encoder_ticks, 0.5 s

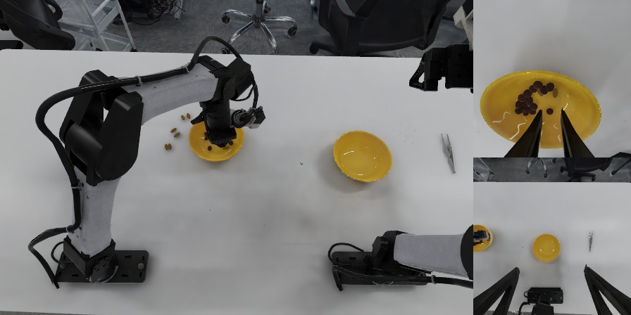R joints -14 78 99 -85 -7 -12, 276 -356 322, 47 1 -88, 0 -100 -1, 92. L joints -39 123 95 -61 1 36, 320 51 48, 1 -1 -100, -96 -27 -1, 24. Camera -81 2 715, 46 1 -89, 1 -100 -1
1888,2932,3179,1085,1969,1914,92,1606,3447,3126,1351,2057,2452,24

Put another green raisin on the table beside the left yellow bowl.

1888,2932,3179,1085,1969,1914,92,1599,3463,3122,1360,2067,2477,25
